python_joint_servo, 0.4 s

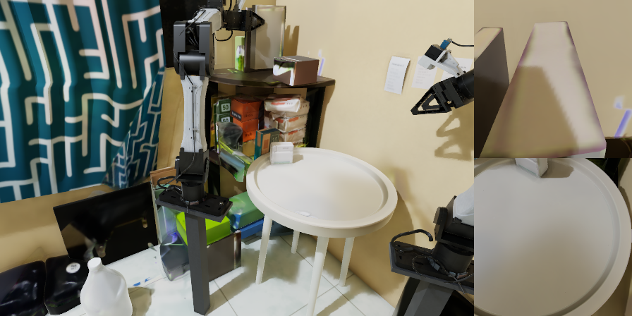R joints -7 63 78 -83 -43 -59, 210 -219 784, 35 65 -68, 87 -49 -2, 61. L joints 14 106 116 -16 52 4, 518 303 950, 79 -61 -7, -61 -79 0, 30. Camera -563 -47 987, 82 33 -47, 38 -93 1
right.servo_j([-0.125, 1.104, 1.356, -1.448, -0.754, -1.029])
right.gripper.move(0.061)
left.servo_j([0.249, 1.849, 2.025, -0.287, 0.907, 0.078])
left.gripper.move(0.030)

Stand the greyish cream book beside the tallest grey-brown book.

left.servo_j([0.249, 1.802, 1.870, -0.163, 0.905, 0.071])
left.gripper.move(0.000)
